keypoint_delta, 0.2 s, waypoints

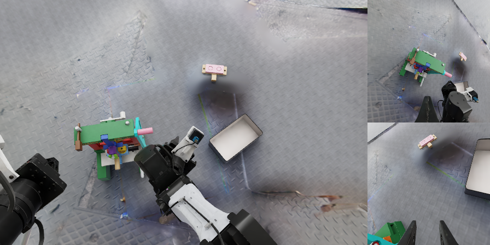R -8 723 213, 18 61 77, 81 35 -47, 32. L -238 451 94, -3 74 67, 79 -39 47, 0. Camera 875, 0 93 36, 100 0 0

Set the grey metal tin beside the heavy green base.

R529509512500517490506516481 L501498499499499501499499501
